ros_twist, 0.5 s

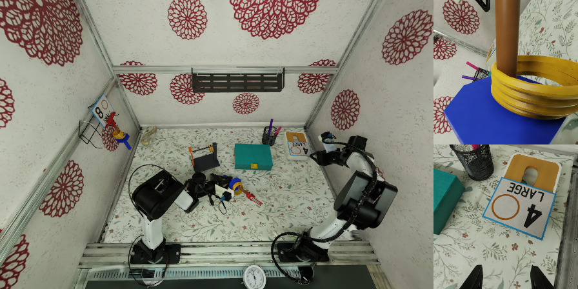R 398 -451 162, 66 24 -71, 29 -96 -5, 44. L 292 -13 105, 42 -89 -19, -49 -5 -87, 19. Camera -127 54 885, 64 -1 -77, -1 -100 0

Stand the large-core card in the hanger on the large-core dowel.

right_twist: {linear: {x: 0.005, y: -0.005, z: -0.001}, angular: {x: -0.02, y: -0.01, z: -0.01}}
right_gripper: {position: 0.044}
left_twist: {linear: {x: 0.000, y: 0.000, z: 0.001}, angular: {x: 0.00, y: 0.00, z: 0.00}}
left_gripper: {position: 0.000}
